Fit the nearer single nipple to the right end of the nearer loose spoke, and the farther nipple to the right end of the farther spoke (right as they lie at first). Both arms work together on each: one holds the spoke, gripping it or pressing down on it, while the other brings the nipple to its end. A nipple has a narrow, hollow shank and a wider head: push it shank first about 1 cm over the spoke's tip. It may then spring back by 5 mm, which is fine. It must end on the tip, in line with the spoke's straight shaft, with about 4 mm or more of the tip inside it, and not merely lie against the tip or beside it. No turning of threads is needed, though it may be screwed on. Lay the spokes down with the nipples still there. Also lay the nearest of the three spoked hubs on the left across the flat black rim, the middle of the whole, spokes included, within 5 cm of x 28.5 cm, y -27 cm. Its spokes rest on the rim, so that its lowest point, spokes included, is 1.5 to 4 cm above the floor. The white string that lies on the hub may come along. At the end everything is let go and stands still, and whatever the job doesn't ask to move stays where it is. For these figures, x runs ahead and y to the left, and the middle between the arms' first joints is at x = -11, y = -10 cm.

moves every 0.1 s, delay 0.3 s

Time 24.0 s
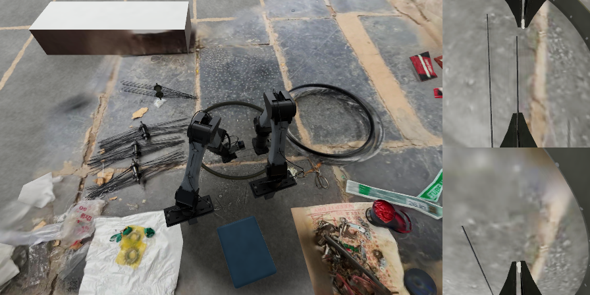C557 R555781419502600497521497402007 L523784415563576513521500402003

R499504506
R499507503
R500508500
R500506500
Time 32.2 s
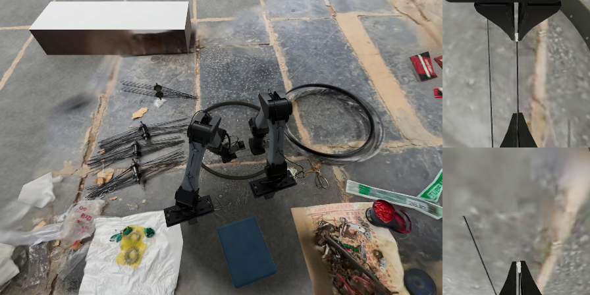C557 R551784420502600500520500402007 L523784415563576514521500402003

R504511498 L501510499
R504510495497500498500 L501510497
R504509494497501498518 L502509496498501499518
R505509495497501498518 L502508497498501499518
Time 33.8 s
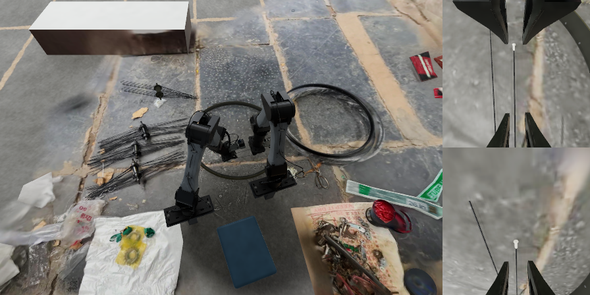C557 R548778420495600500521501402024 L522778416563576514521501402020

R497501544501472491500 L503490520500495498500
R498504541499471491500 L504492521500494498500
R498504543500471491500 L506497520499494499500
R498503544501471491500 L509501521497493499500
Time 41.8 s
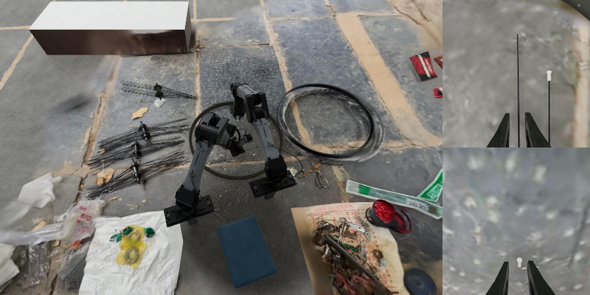C557 R529785487499600501600501506024 L534787428561576521532500405020

L501500499
L501500499
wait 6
R501503499
R501505497
R502506496
R502502497
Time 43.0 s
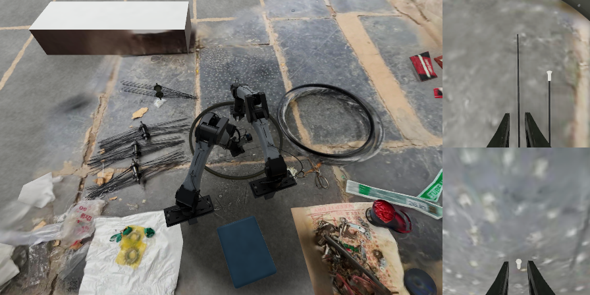C557 R530786487499600501600501506024 L534787428561576521532500405020

R502502497
R502502497
R502502497
R502502497
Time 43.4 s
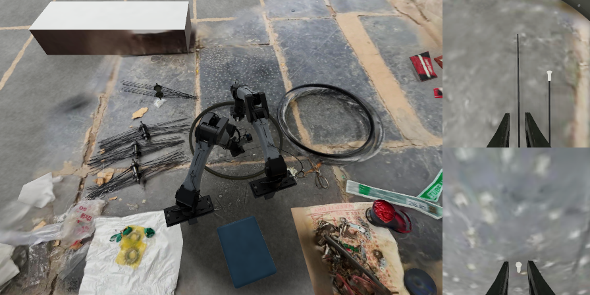C557 R530787487499600501600501506024 L534787428561576521532500405020

R502502497
R502502497
R502502497
R502502497
R502502497
R502502497
R502502497
R502502497
R502502497499500499494 L500500499500500500494
R502502497499500499494 L500500499500500500494
R501502497499500500488 L500501499500500500491
R501502497499500500490 L500501499500500500492
R501502497499500500492 L500501498500500500494
R501502496498500500495 L499501498499500500495
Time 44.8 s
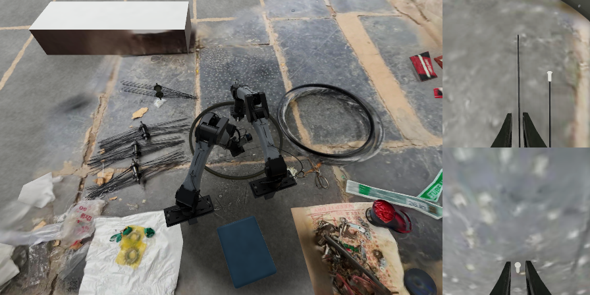C557 R530787487500600502600500506016 L534787429561576521532501405013

R501502496498500500495 L499502497
R501502497498500500495 L499502497
R501502497499500500495 L499502497
R500502497499500500504 L499502497499500501504
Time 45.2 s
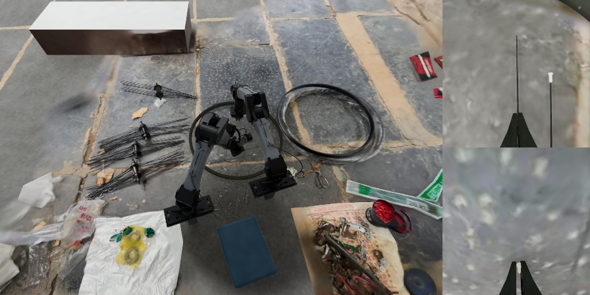C557 R530787487500600502600500506007 L534787429561576522532501405003

R501486496 L500491499
R501469496 L499480501
R508459490499507500500 L500468504
R513449489502513501500 L502459509
R519448489505520502500 L504462513505500498500
R522450495509525502500 L505469514506500497500
R527456493508528502500 L504486510505500498500
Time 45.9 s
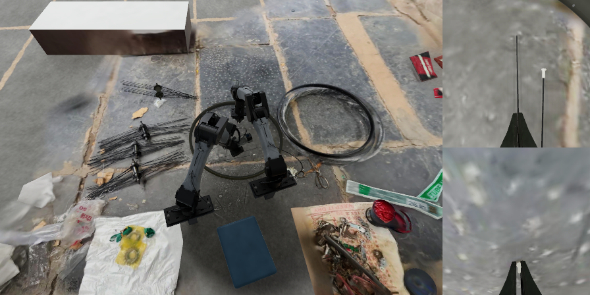C557 R532786480502600494600498505007 L533785427560578517532497405003

R528464488506530501500 L503498507504500498500
R527469485506530501500 L502506505503500499500
R526469485506529501500 L499516500
R527468487507529501500 L498517497
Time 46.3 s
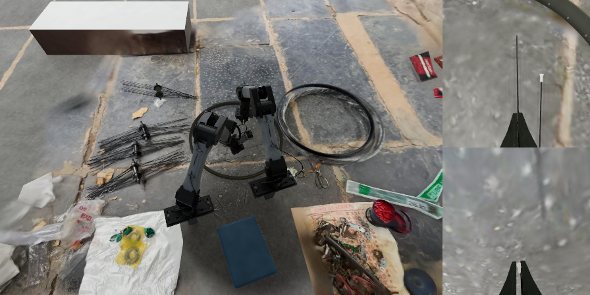C557 R539779473501600496599498484007 L534781428560577519532499405003

R527468489507530501500 L498512497
R527469488507530500500 L499503500
R527472487507530500500
R527473486507529500500
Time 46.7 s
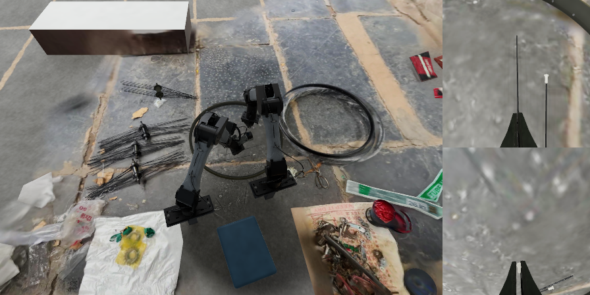C557 R547777463501600495591497459007 L534784429561577520532500405003

R528474486506529500500
R529475486506529500500
R529477487507529499500
R529478486507529499500
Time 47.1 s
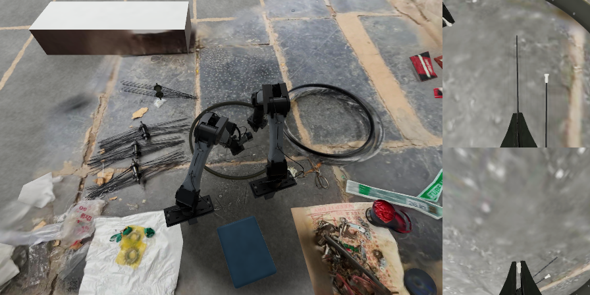C557 R555774453501600496576496436007 L534784429561577521532500405003

R528479487506528499500
R520480495506521499500
R516485497506519499500
R513489498507518499500
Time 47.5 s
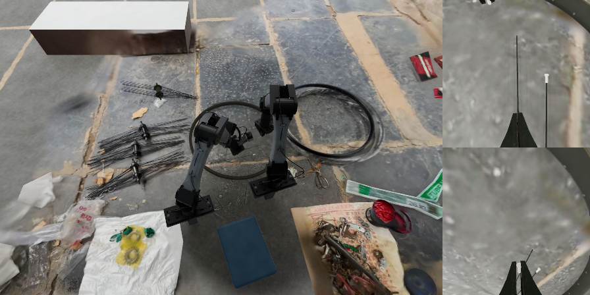C557 R564773444501600496556496418007 L534784429561577521532500405003

R513490495506518500500
R508492500505513500500
R503492507505509500500
R499492511506505500500
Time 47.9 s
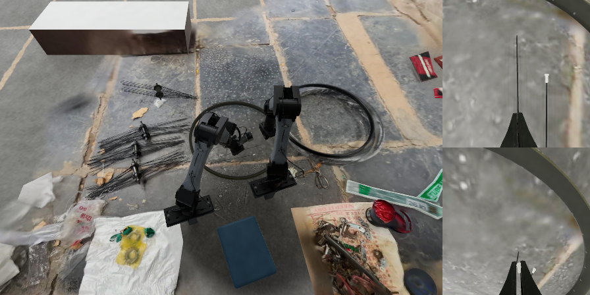C557 R568773439501600496541496409007 L534784429561577521532500405003

R498495509505504500500
R498497506504504501500
R496499505503503501500
R495500503502502501500
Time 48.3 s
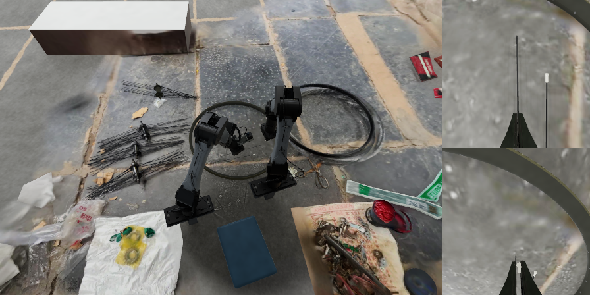C557 R569774439502600498535497406007 L534784429561577521532500405003

R495499503
R496499501
R497498502
R497497502
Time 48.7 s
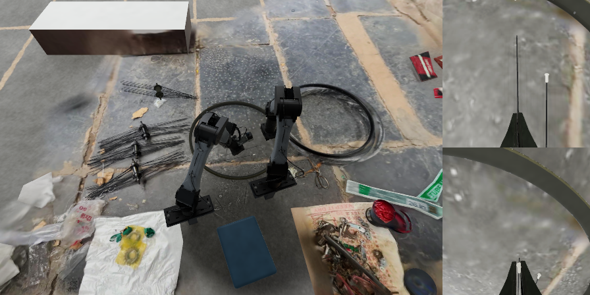C557 R569775440502600500533500406007 L534784429561577521532500405003

R497497502
R497497502
R497497502
R497497503
R497497503
R497497503
R497497503
R497497503
R498497503
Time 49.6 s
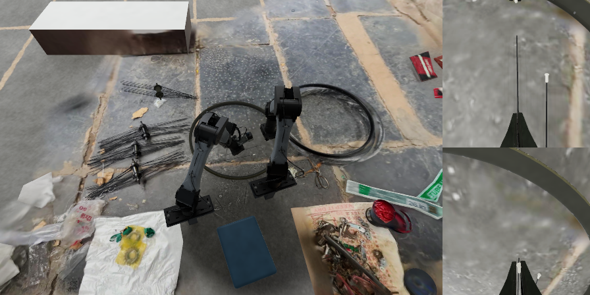C557 R568775439502600500533499406007 L534784429561577521532500405003

R499498502
R500498502
R500497502
R500497502
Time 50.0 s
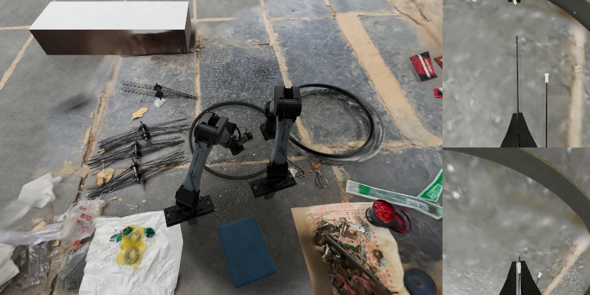C557 R568775439501600500532500405007 L534784429561577521532500405003

R500498502
R500498502
R500498502
R500497502
R500497502
R499503501
R497509500
R497514498
R497516493
R498515492
R498509494
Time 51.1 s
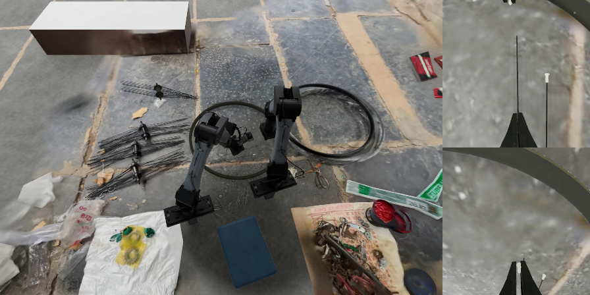C557 R567776441501600503532502405007 L534784429561577521532500405003

R498508495
R498509496
R498511495
R498511494
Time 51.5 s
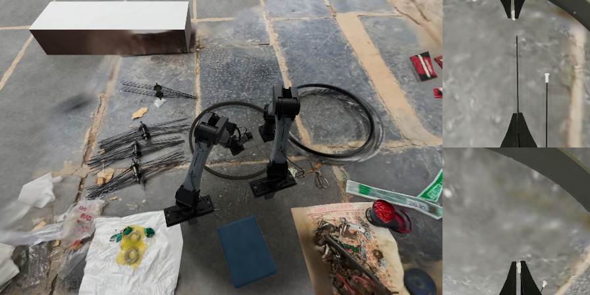C557 R566780440501600502532501405007 L534784429561577521532500405003

R499508494
R500505496
R500503497
R500503497
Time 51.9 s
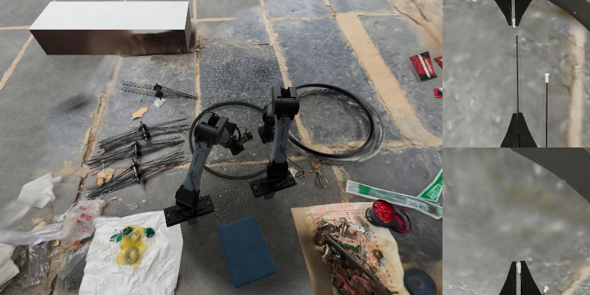C557 R566783439501600502532501405007 L534784429561577521532500405003

R500503497
R500503497
R500503497
R500503497
R500502497
R500502498
R500502498
R500502498
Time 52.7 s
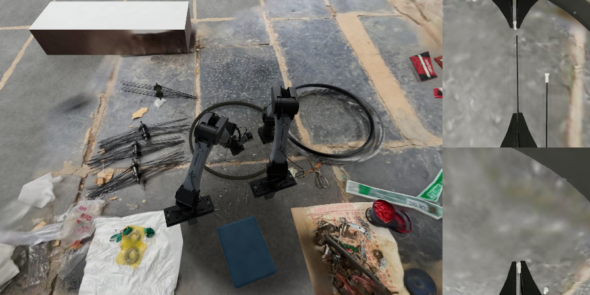C557 R566783438501600501532501405007 L534784429561577521532500405003

R500502498
R500502498
R500501498
R500501498
hold
hold
R500502499
R500504498
R500503498
R500502498
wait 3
R500489501
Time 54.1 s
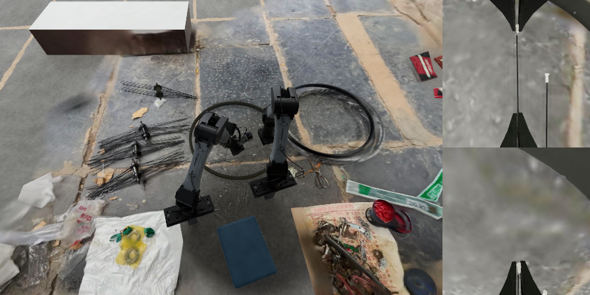C557 R566784438501600501532500405007 L534784429561577521532500405003

R499479500
R499479503
R500480510504500500500
R501488512505501500500
R501493510504501500500
R501496510504501500500
R500499509503500500500
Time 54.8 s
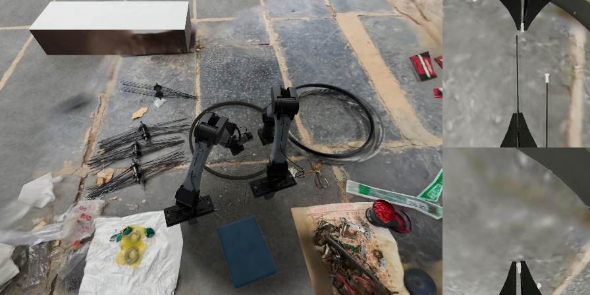C557 R565783436501600497532497405007 L534784429561577521532500405003

R500502507
R500504505
R500504504
R500502504
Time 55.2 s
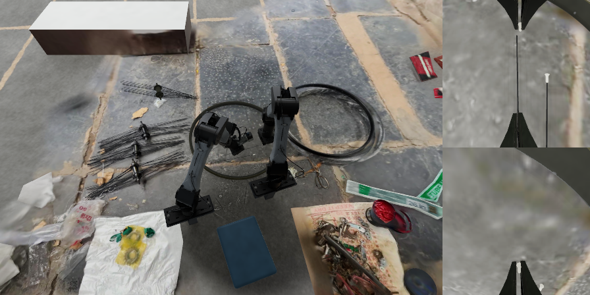C557 R565783437501600499532499405007 L534784429561577521532500405003

R500500505
R500499505
R500498505
R500498505
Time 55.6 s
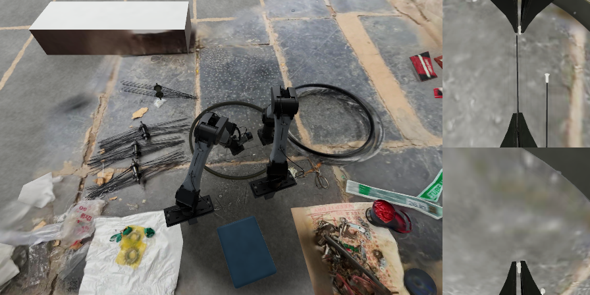C557 R565784437501600499532499405007 L534784429561577521532500405003

R500498505
R500498505
R500498505
R500498505
R500498505
R500498505
R500498505
R500498505
R500499504
R500499502
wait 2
R500499501
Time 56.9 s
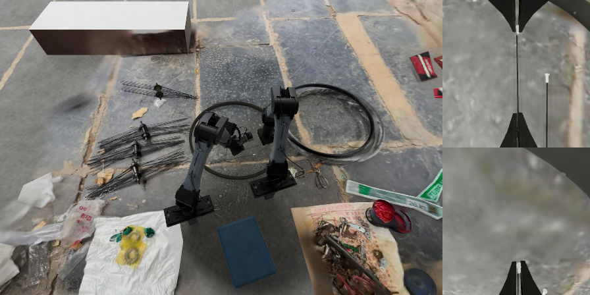C557 R565784438501600500532500405007 L534784429561577521532500405003

R499499502
R499499502
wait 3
R500500499
R499500498
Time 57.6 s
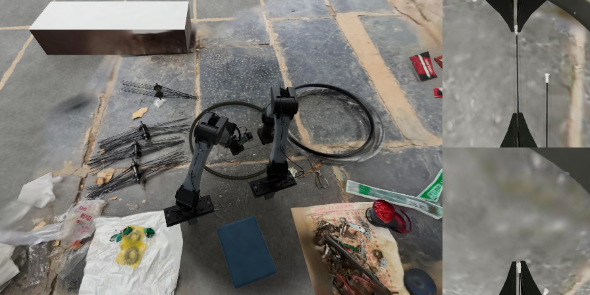C557 R565784438501600500532500405007 L534784429561577521532500405003

R495501497
R492501496
R493501495
R492501494
R491502492 L503500498
R490502491 L503500498
R490502490 L503500498
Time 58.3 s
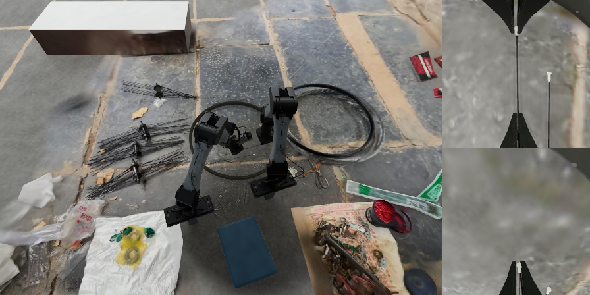C557 R563784439501600501532500405007 L533784429560577521533500406003

R491502489497500502500 L503500498
R492502488497500503500 L504500498
R492502489497500504500 L504500498
R492502489497499504500 L504499498
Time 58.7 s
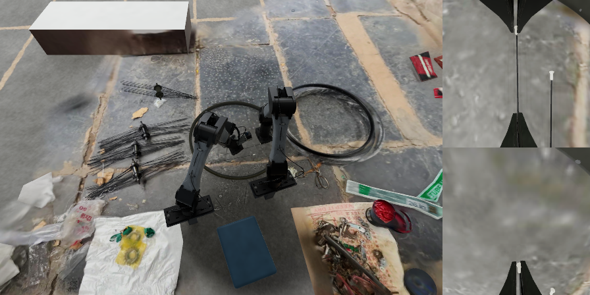C557 R563784439504600502531501405007 L533784430560577522534501406003

R493502489497499504500 L504497499
R498502490497500502500 L504497499
R503502491 L504497500
R503502491 L503497500
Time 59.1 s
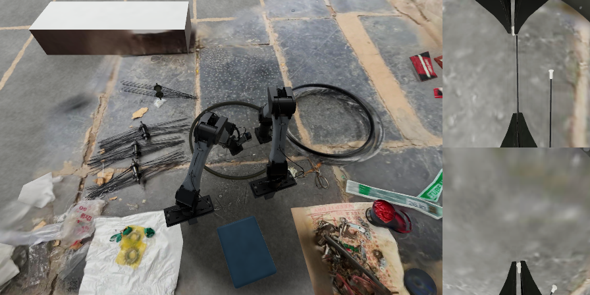C557 R561784439501600502531502405007 L533785429560577521533500406003

R503502492 L503497500
R503502492 L504497500
R503502492 L504497500
R503502492 L503497500
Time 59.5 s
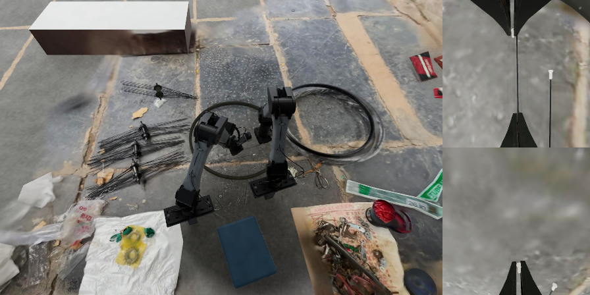C557 R560784439500600502532502405007 L533785429560577521533500406003

R503502492 L503497500
R502502493 L503497500
R502502493 L503497500
R502502494 L503497500
R502502494 L503497500
R502502494 L503497500
R502502494 L503497500
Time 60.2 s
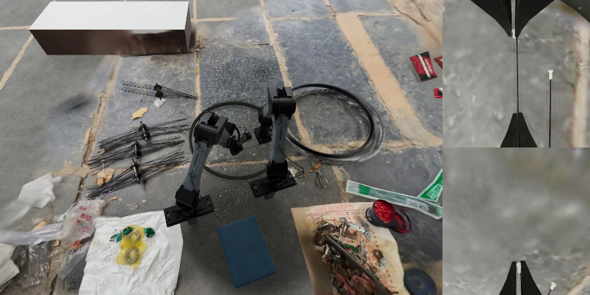C557 R560784439500600501532501405007 L533785429560577521533500406003

R502502495 L503497500
R501501495 L502497500
R501501496 L501497501
R500501496 L501497501
R500501496 L501497501
R500501496 L501497501
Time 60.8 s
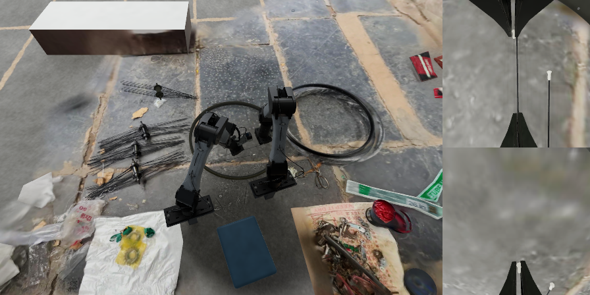C557 R561784438500600500531501405007 L533785429560577521533500406003

R500501496 L501497501
R500501496 L501497501
R500501497 L501497501
R500501498 L501497502
L500497502
L500497502
L500497502
L500497502
L500497502
L501497502
L501497501
R505500500 L501498501
R508500502 L501497501
R511500503 L501497501
R510500504 L500498502
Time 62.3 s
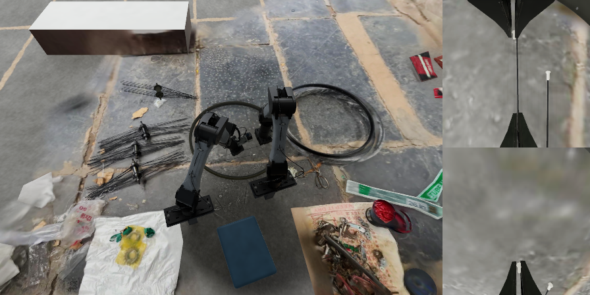C557 R561784438499600500532500405007 L533785428560577520532500405003

R510500507 L499498503
R512500508 L499497503
R513500509 L498498503
R514500511 L498498503
